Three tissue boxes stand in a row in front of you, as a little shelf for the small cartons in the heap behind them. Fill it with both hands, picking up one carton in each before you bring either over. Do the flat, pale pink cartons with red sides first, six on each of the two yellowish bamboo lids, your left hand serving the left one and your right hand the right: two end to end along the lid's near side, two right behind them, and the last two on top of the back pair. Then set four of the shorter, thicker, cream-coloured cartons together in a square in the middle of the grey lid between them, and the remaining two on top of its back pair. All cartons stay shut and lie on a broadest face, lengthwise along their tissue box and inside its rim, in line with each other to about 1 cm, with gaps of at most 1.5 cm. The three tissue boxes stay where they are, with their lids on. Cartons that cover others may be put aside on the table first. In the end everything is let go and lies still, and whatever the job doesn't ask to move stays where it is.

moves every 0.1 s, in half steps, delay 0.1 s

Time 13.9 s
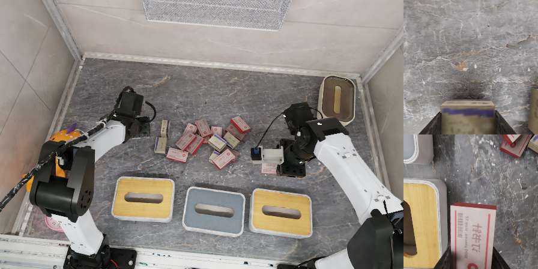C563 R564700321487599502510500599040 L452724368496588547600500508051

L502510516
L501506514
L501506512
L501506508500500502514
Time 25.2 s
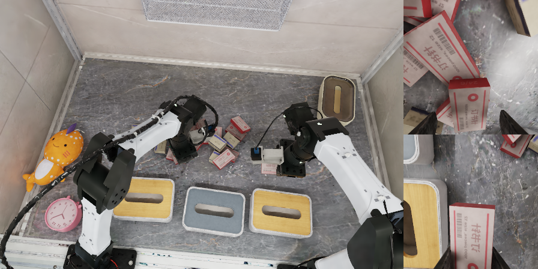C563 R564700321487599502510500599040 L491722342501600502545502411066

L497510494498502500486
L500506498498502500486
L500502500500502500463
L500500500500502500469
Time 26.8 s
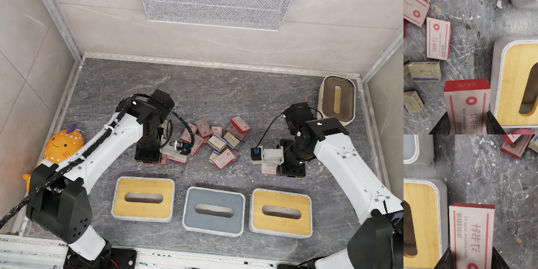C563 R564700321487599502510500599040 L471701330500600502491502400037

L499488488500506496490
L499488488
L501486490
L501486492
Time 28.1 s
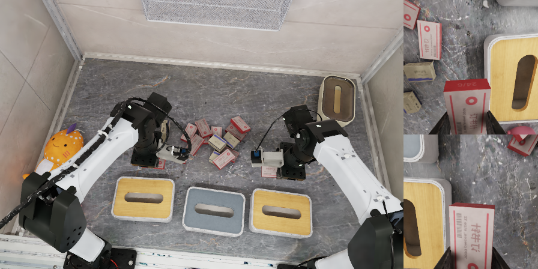C563 R564702316486599497511504599040 L470698323502600502488502401037

R480482371484506520490 L508500381500492504490
R477488362480506520490 L505510379499488506490
R479508378480506520490 L500526401499484508490
R481522397482506518490 L500536428501482508490
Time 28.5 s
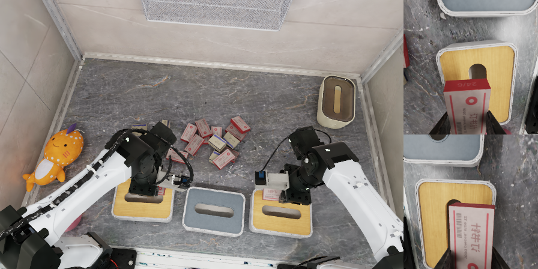C563 R562701296477597490512513598040 L471698302502600501487501401037

R483534431486506516490 L498544460503484508490
R483536456491504513490 L502548480505486506490
R484534482499502510490 L506542499506490503490
R485532496503502508490 L509538509508492499490
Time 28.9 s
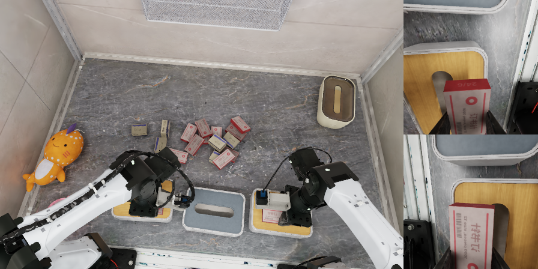C563 R562708285473594481514523596040 L470706294497600497492497400037

R486522505507500507490 L512528515510494499490
R489514509507500505490 L510522515510496499490
R491508507507500505490 L510514517508498499490
R490506505504500504490 L508510515508500499490
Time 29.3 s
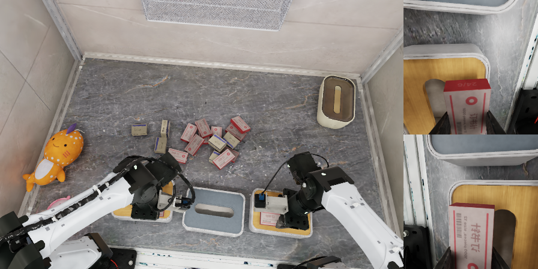C563 R561711286471594483514522597040 L470709294498600498494498400037

R492504501 L505506514506500501490
R492500501 L503506512506500501490
R494500501 L503506510506500503490
R494500499 L503506510
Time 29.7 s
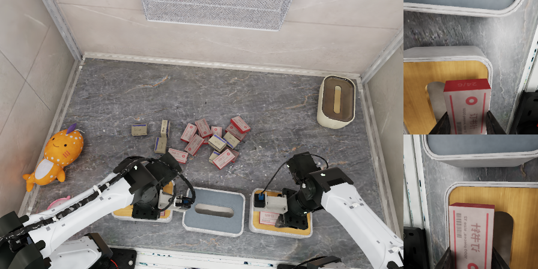C563 R561712286471594483514521597040 L471709295499600500494500400037

R494500499 L503504508
R494500499 L501504506
R496498500500500502514 L500504504500498502514
R498498500500500502507 L500502502500500500510
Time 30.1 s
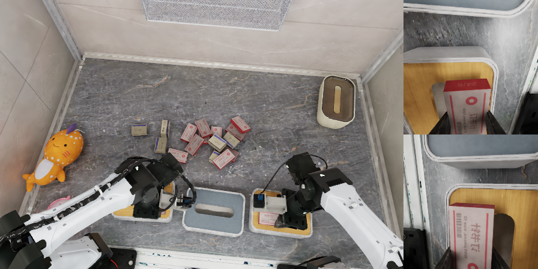C563 R560712286471594483514521597041 L471710296498600502494502400039

R500498500500500502505 L500500500500500500507
hold
hold
hold
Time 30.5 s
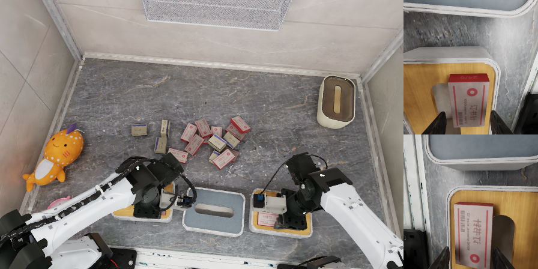C563 R560712286470594483513522597047 L471710296498600502494502400047

hold
R506476499 L500470498
R508452497496500498500 L498442496502502498500
R507428529498508498500 L519420526503486490500
R507416562498518500500 L538412556502470480500
R499448603494532499528 L555450601499444474526
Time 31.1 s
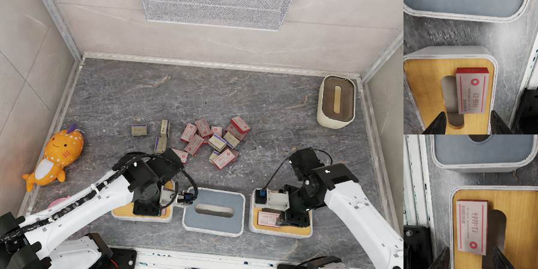C563 R560703291469594487516519597047 L474701300502600505498505400047

R491484626486544497528 L562496630491426471526
R483512645482552498515 L569530644490416467514
R480520657486558499500 L582536652496412460500
R478520669492560501500 L588530652504412459500
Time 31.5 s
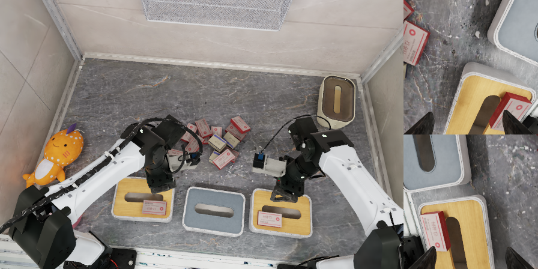C563 R558702312467593486537526589075 L481705320510600502538498408072

R476522671494562503500 L591528653506412461500
R474526672492562503500 L581520640507426467500
R475528668490562503500 L572514627507438471500
R477530661488560501500 L547500588508460479500
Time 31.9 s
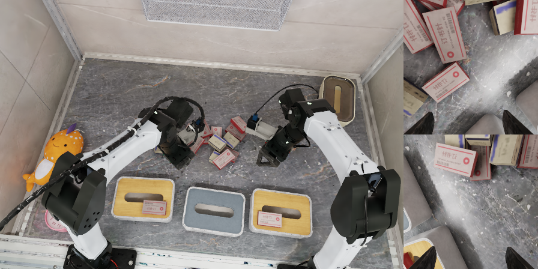C563 R553706339463593494560529575075 L492712339519598508569492428072

R480530655484558502500 L530490553506476485500
R484528636488548503500 L517486530507488489500
R489526620490540503500 L512486523505492491500
R497520565490526501500 L510488521505496491500
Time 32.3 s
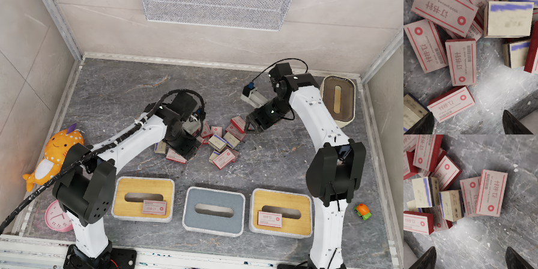C563 R549709365461592502575531559075 L495713344522597512575491435072

R503516526490516499500 L510488519503498492500
R507516493488510499500 L508490517503498494500
R508514495492506499500 L505492512
R506512501496506498500 L502500504
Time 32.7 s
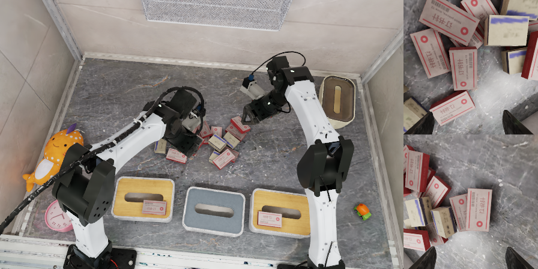C563 R548709368460592502578533554075 L496711346525596514576490436072

R506512501496504498500
R506512503
R506512503
R504510504
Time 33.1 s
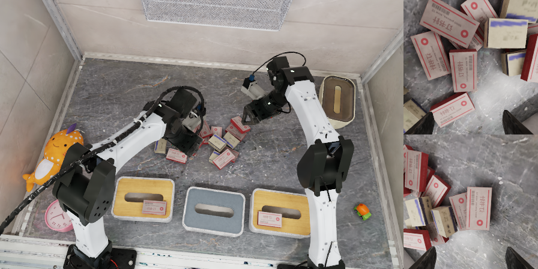C563 R549710368461592501579533552075 L496711346525596514576489436072

R502506504
hold
hold
hold
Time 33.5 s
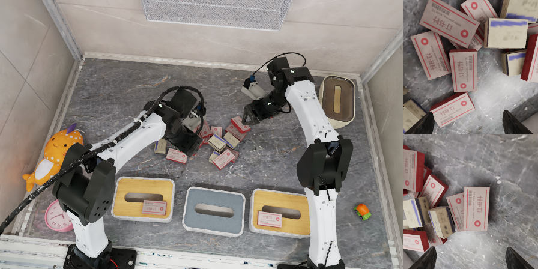C563 R549711368461592501579534551075 L496711346525596514576489436072

hold
hold
R500510504498500498490 L500506502504500500491
R499520506496500498490 L500510504506500501491
R494538503492500497495 L502534504504500502495
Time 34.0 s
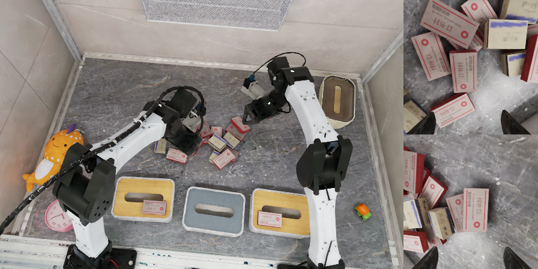C563 R549711370460592501579533552065 L497711347526596515576490436064

R491550495490500497500 L502556502
R489554491487500495500 L504568500499498506500
R487550493489500495500 L504572502499498506500
R485546492491500495500 L506558503
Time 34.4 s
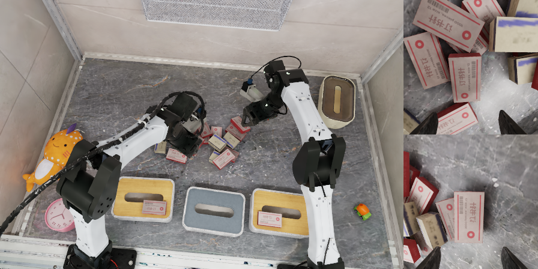C563 R549719370462592496580535549065 L497719347525596514577490437064

R483538488494498497500 L507546505
R483522490 L506530503
R485516492 L504524500
R487508495 L501518494
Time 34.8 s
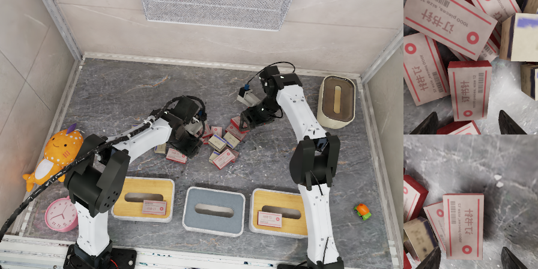C563 R548725368463592493580536548065 L498724349525596515577490437064

R488502497 L499516490
R489500495 L499516488
R489498495 L499516488
R489498493 L497516488
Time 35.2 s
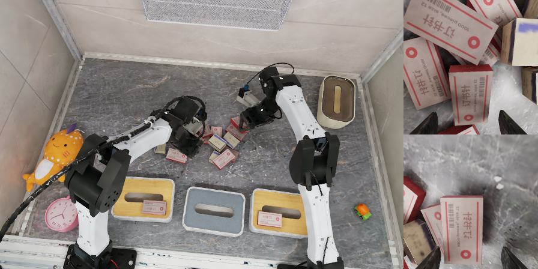C563 R547725369462592494580536548065 L498724350525595516577490437064

R489498493 L497516486499502506500
R491496495502498500486 L497512488498502504487
R494490499502500500486 L499508494500500504487
R498490500502500500492 L500502500500500502494
